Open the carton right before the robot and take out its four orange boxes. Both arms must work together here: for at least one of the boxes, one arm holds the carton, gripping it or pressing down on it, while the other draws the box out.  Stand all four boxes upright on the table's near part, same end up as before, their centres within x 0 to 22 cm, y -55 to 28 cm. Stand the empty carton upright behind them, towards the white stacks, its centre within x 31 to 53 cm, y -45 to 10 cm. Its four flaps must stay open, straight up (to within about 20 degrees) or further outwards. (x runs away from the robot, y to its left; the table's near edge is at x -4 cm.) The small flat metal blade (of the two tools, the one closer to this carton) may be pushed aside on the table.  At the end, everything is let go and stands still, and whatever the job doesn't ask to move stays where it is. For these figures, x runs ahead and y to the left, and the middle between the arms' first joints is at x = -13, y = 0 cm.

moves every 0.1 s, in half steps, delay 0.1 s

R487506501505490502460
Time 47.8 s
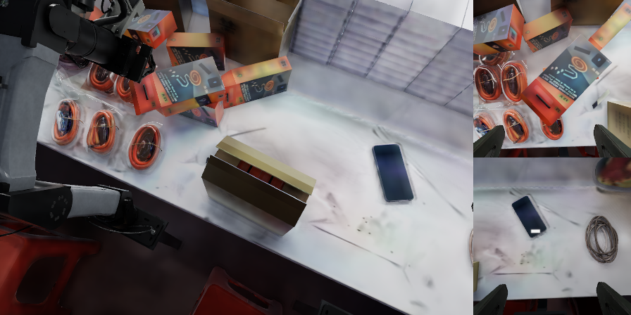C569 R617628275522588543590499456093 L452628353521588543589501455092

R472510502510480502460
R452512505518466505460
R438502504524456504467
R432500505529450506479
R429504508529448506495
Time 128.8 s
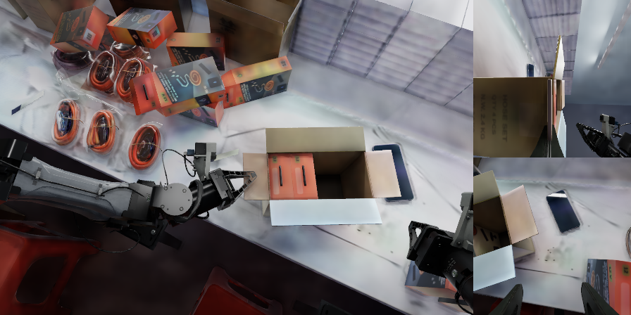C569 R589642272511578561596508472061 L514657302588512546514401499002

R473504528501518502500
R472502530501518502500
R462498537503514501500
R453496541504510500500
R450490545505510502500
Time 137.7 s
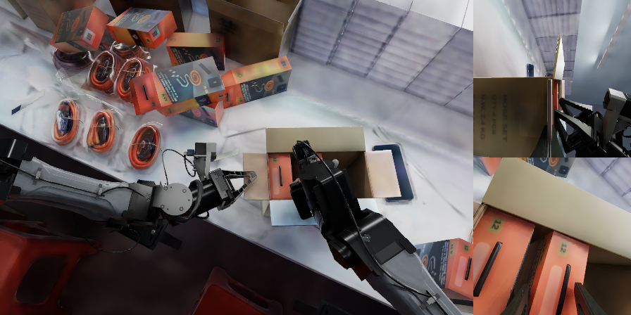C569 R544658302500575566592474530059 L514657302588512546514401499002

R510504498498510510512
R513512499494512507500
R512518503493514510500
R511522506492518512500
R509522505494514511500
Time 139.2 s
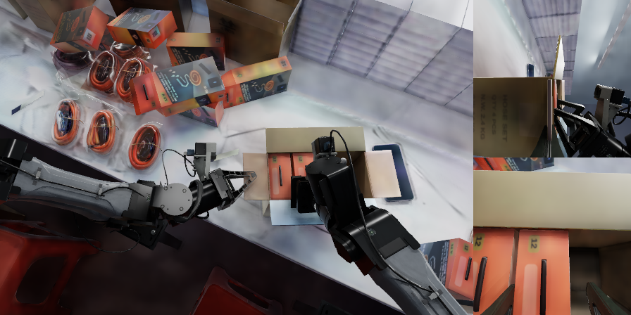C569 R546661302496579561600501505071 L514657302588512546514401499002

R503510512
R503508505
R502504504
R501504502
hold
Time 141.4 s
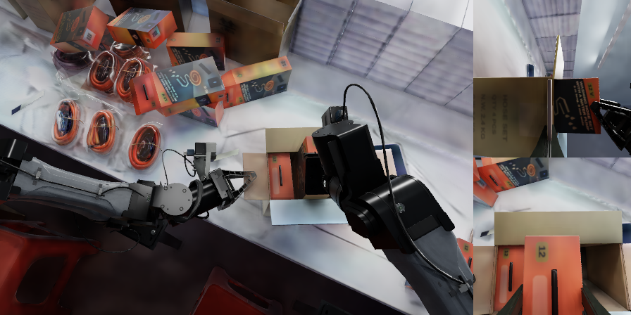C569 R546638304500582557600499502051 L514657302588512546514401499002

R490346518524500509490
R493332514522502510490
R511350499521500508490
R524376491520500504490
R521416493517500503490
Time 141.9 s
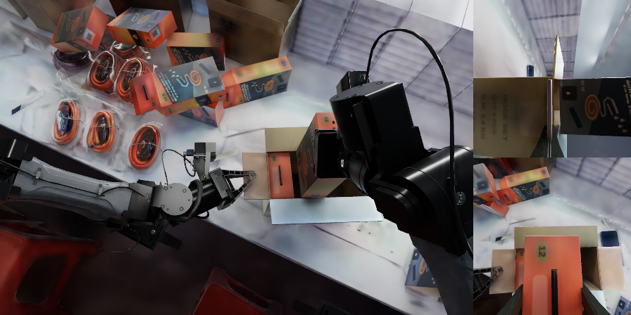C569 R546616303500582557600498502051 L514657302588512546514401499002

R512442501517500503490
R505460506515500504490
R504466505515498504490
R504462505516498506490
R503460503516498506490
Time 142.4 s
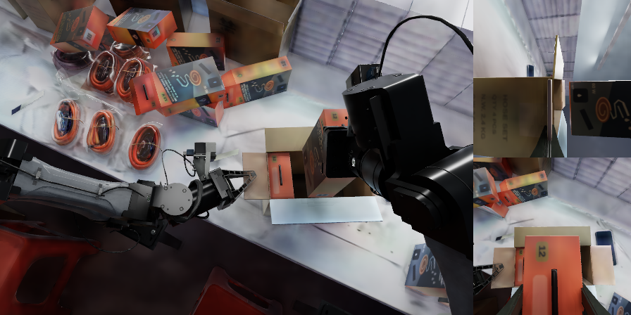C569 R547614304501581559600498502051 L514657302588512546514401499002

R505464497513500505490
R503468497513500505490
R503474497511500504490
R506482493505500502490
R506488493
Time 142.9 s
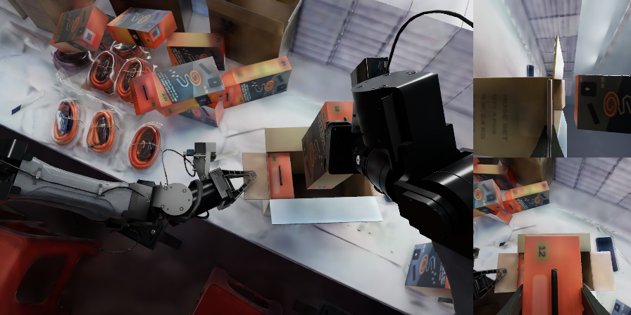C569 R547610304499578563600499502051 L514657302588512546514401499002

R505494496
R503500497
hold
hold
hold
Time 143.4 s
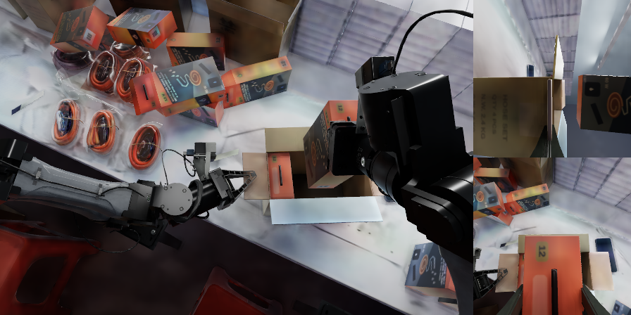C569 R548609304499577563600500502051 L514657302588512546514401499002

hold
hold
R525500482500506500490
R548500465503512501490
R549500462503512501490
R551498463503514501490
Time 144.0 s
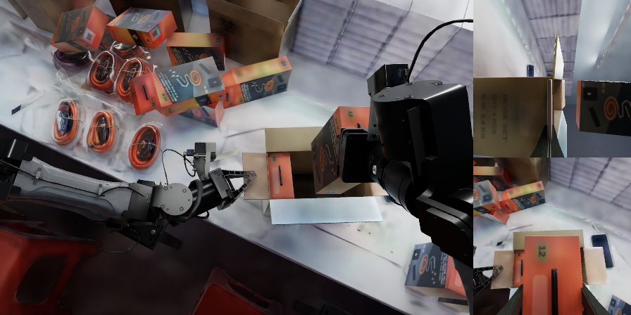C569 R554608299501577564600500498051 L514657302588512546514401499002

R554506464500516500490
R560518463497518499490
R546518475497514499490
R547514472497514499490
R552516469497516499490
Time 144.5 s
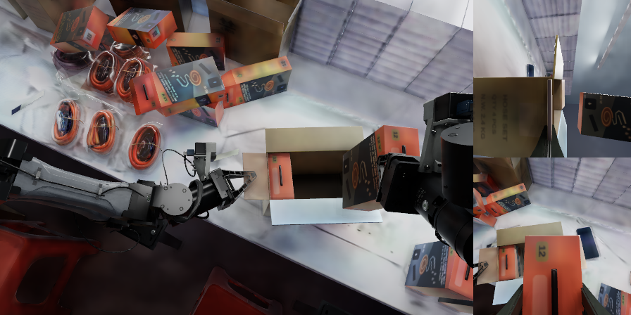C569 R566606289508574567599501488051 L514657302588512546514401499002

R562520463496518500490
R547520472495512498490
R544518471495510498490
R546524470493510499490
R557526465491512500490
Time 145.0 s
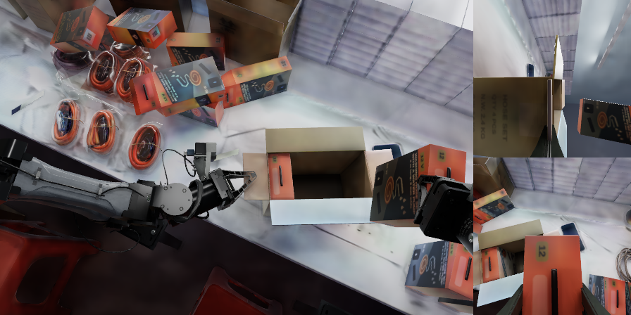C569 R580605280518572567597501474051 L514657302588512545514401499002

R537524476492506502490
R536522477494504501490
R539526475493504503490
R539524480492502502490
R537522481493500503490
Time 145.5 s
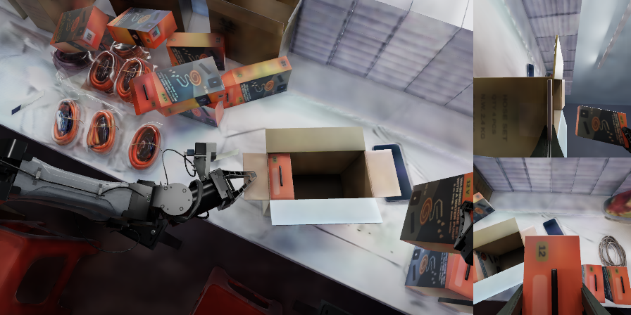C569 R593605269528571565592499461051 L514657302588512545514401499002

R540526482494500505490
R541548483492498506490
R536564488490496507490
R515554504493488508490
R499566518492482512490
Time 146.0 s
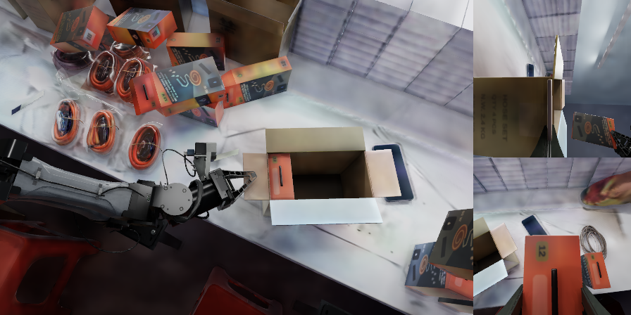C569 R604611260536573558586497450051 L514657302588512545514401499002

R493580528492482512490
R493592523490486516490
R492598521490490516490
R495598522492492512490
R493600519492492512490
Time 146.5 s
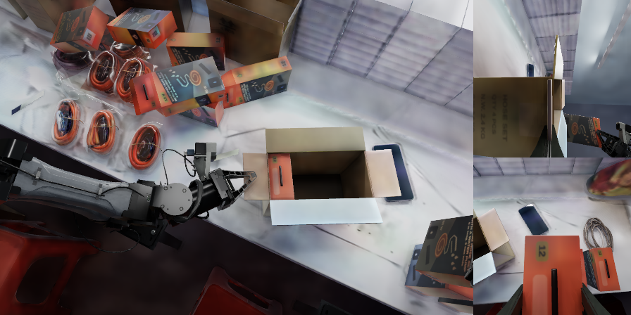C569 R605626260533575557588497453051 L514657302588512545514401499002

R492602517492492512490
R492604517492492512490
R492604517494492511490
R490576516494492511490
R489576514496492511490
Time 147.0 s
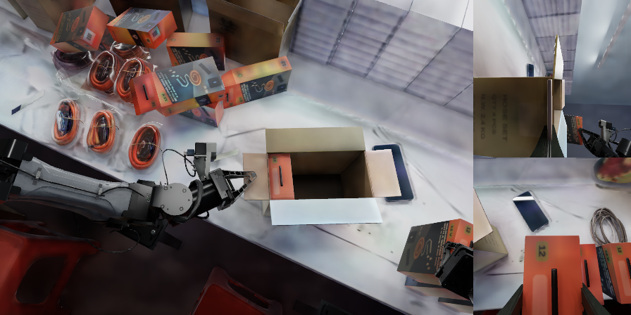C569 R605644260531578555589497454051 L514657302588512545514401499002

R490576516498492510490
R488584512496492511490
R488580512494492511490
R489560514496492511490
R489550514498492510490
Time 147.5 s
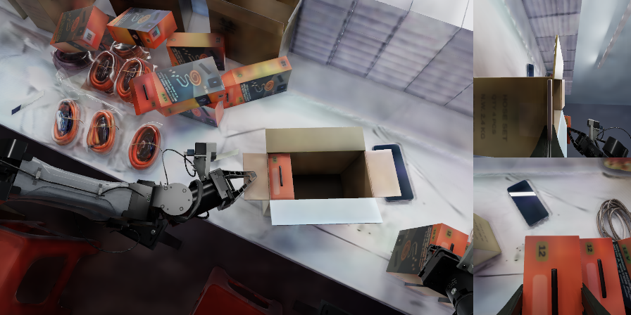C569 R605655261531578554589497454051 L514657302588512545514401499002

R489546514498492510490
R488544512498492510490
R487544510498494510490
R488540512498494510490
R488538512498494510490
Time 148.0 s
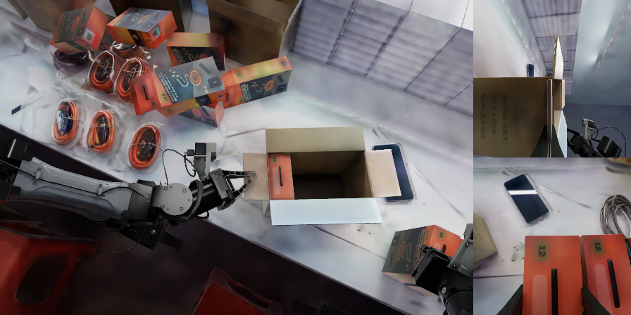C569 R605660261531578555589497454051 L514657302588512545514401499002

R488538512498494510490
R489538509498494510490
R489532509498494510490
R488526512498494510490
R488522512498494510490
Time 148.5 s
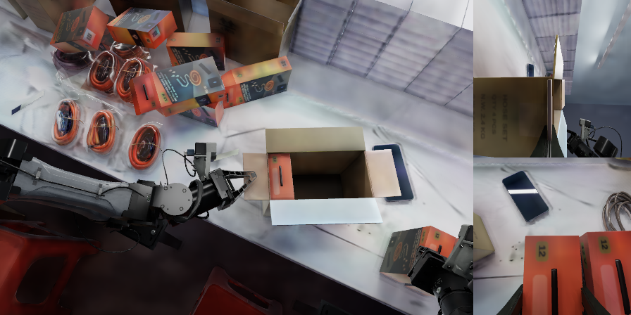C569 R605662261531578555589497454051 L514657302588512545514401499002

R488522512498494510490
R489522509498494510490
R489522509498494510490
R489520509498494510490
R491512509499496507490
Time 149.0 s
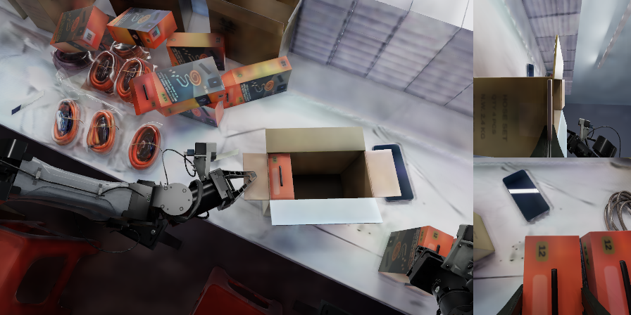C569 R604664261530578555589498455051 L514657302588512545514401499002

R492508506501496506490
R493508503500496504490
R493508503500496504490
R495508503
R494506501
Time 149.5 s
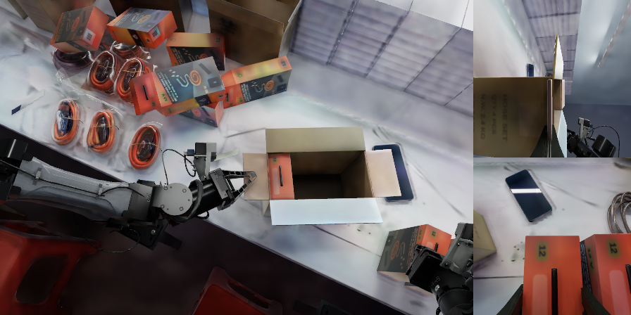C569 R604664262529578556590499456051 L514657302588512545514401499002

R494506501
R496506500
R496506500
R496506500
R496506500
R495506498
R495506498
R495506498
R497504499
R497504499
R497504499
R498504496
R500504496
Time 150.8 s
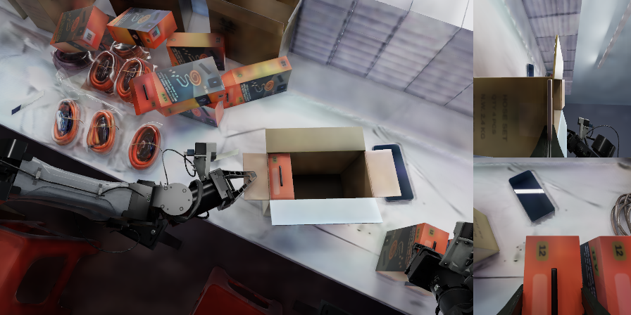C569 R604664263527578557590500457051 L514657302588512545514401499002

R500504496
R500504496
R501504497
R501502497
R501502497
R501502497498502501514
R502502499498502501510
R502500499499502498509
R512486503502500490500
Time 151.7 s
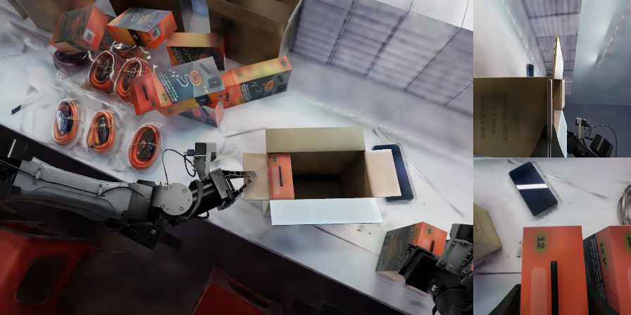C569 R602667262523580555590505456061 L514657302588512545514401499002

R514484502501500488500
R516484501501500488500
R513452500501500488500
R512420501500500491500
R503382507503498492500
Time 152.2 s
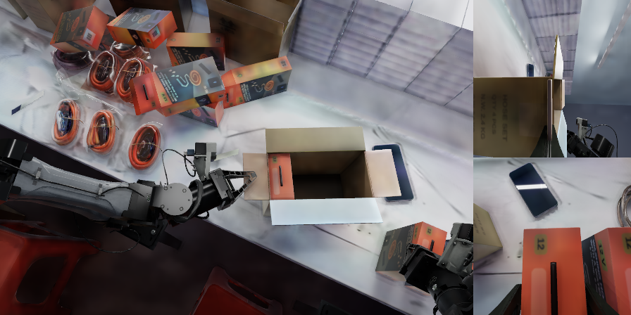C569 R602662262524580554589503455061 L514657302588512545514401499002

R496366511504498494500
R474394521504498498500
R459426530504498500500
R446466531504502505500
R448484531503508505500
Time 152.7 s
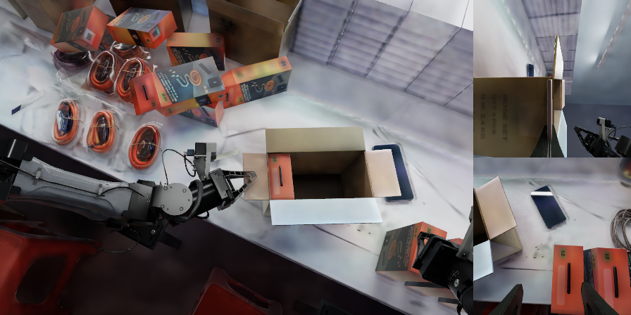C569 R594644267519579558594503465061 L514657302588512545514401499002

R446488531505512506500
R446486536505516506500
R468484526506518504500
R470482529509518505500
R459482534509514505500
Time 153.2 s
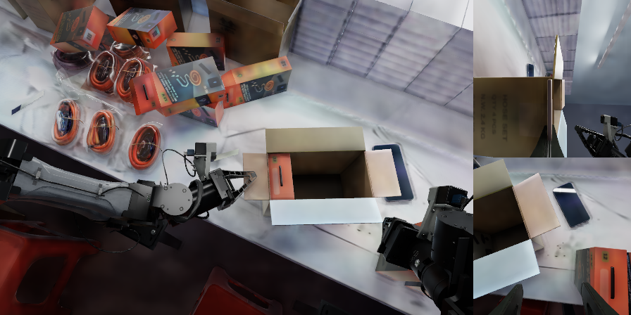C569 R581645273516581556594505466061 L514657302588512545514401499002

R446480540511510506500
R443480544511510506500
R441482545510510507500
R439480546510510507500
R459480534510510507500
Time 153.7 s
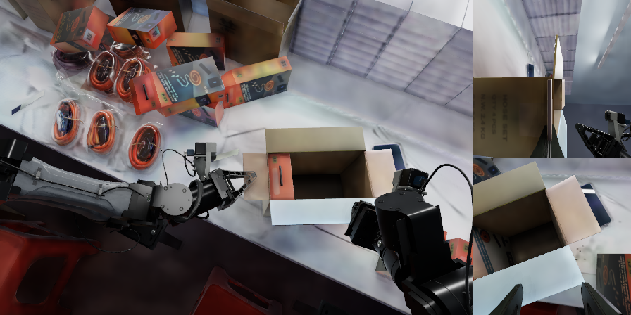C569 R566645282512581558595509469061 L514657302588512545514401499002

R457480535510508507500
R448478540511506506500
R432480549510504507500
R453484537509504505500
R453484537509504505500
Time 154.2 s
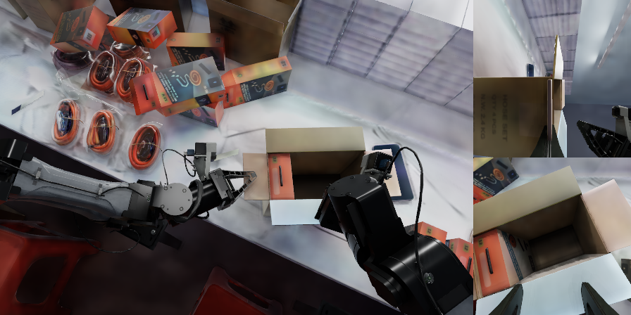C569 R553645289508580560595513470061 L514657302588512545514401499002

R445480539510504507500
R430482548510502507500
R451486536507502506500
R451486536507502506500
R444480541508502507500
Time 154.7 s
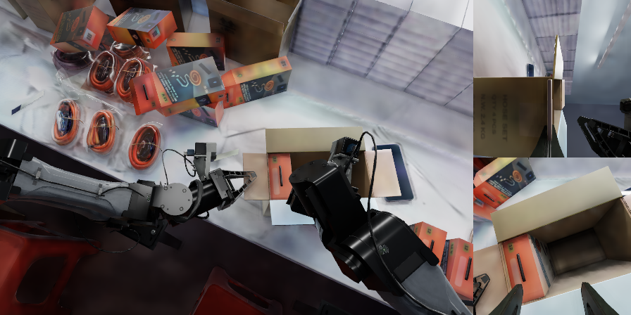C569 R542645295505579561595516472061 L514657302588512545514401499002

R428482549508500507500
R447488538506502504500
R450504534506502504500
R449514537509502505500
R453516533506502504500
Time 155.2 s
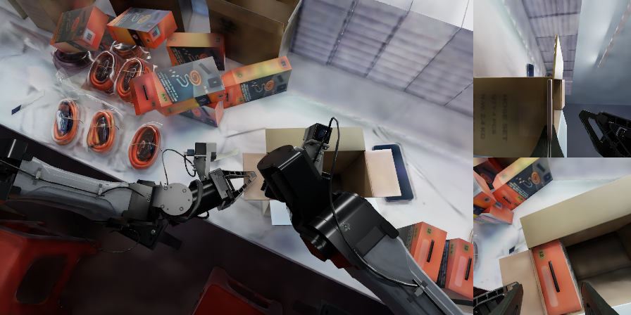C569 R529646303499577564594522475061 L514657302588512545514401499002

R474532521
R491534513
R501540506
R507548497
R507540497
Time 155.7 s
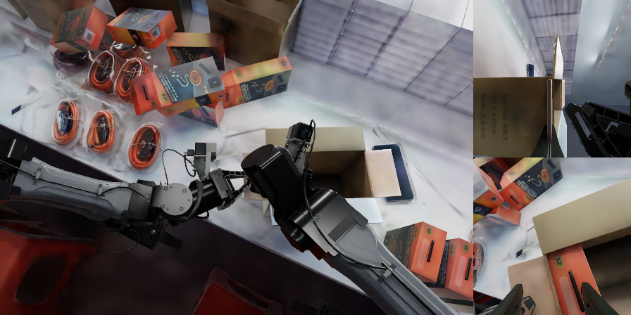C569 R525653306498576565594524475061 L514657302588512545514401499002

R506534495
R506522495
R505516497
R505516497
R506522495
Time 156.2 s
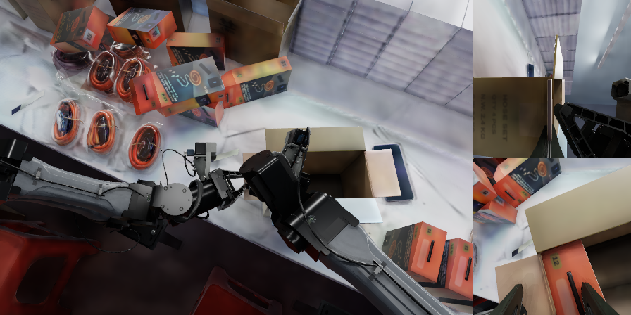C569 R524657306498576565594524475061 L514657302588512545514401499002

R509528491
R509532491
R509532491
R509532491494500496500
R508532490494500496500
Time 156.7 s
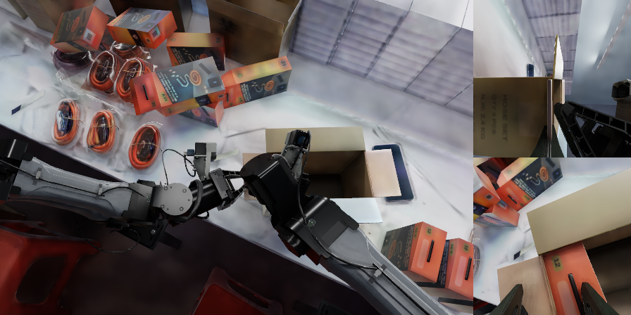C569 R524657306498573568594526475061 L514657302588512545514401499002

R508532490491500495500
R508532490491500495500
R508532490491500495500
R508532490491500495500
R507532490490500493500
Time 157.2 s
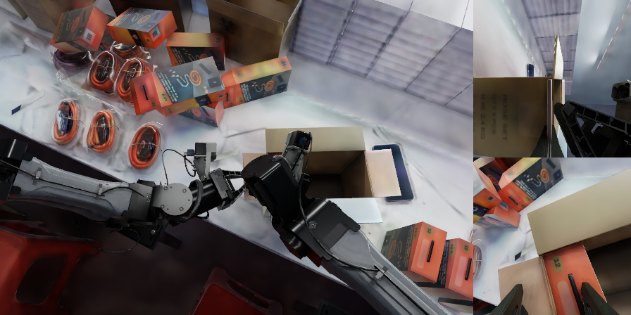C569 R524657306497573569593527476061 L514657302588512545514401499002

R507532490490500493500
R507532490490500493500
R507530490490500493500
R506528493491500495500
R506528493491500495500
R506528493491500495500
R506528493491500495500
R506528493491500495500
R506528493491500495500
R506528493493500494500
R506528493493500494500
R506528493491500495500
R524530491491500495486
R541530492491500495486
R548530489491498495493
R549528493489496496500
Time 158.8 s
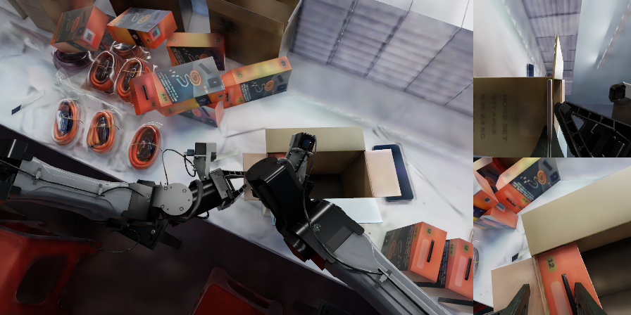C569 R528657306498572570593526475047 L514657302588512545514401499002

R536528492489496496500
R516530492490490492500
R502530490489484490500
R498532486489474481500
R495532485489466472500
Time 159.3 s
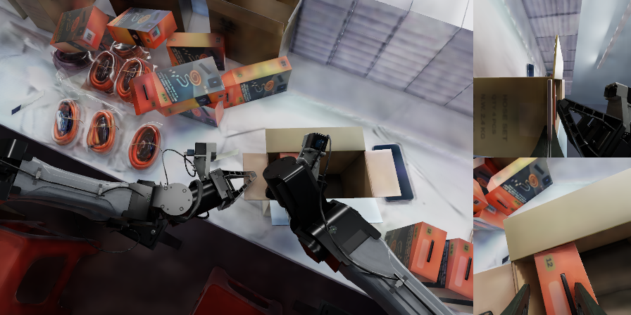C569 R533657305500572569595521478047 L514657302588512545514401499002

R492534484489460466500
R491534484490456463500
R492532484491454460500
R492530482491452458500
R489522481491450458500
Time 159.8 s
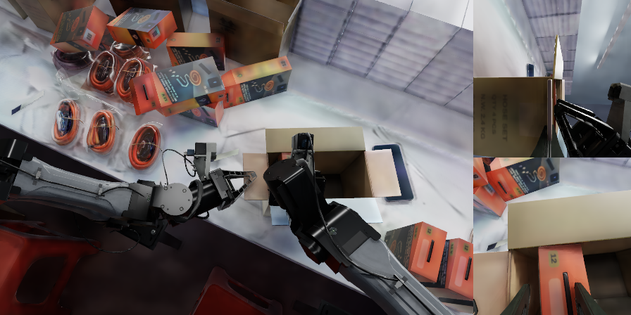C569 R534659305501573569600499499047 L514657302588512545514401499002

R489512481491450458500
R489504481492450459500
R488494484495450460500
R486492489497464475500
R485490491499476487500
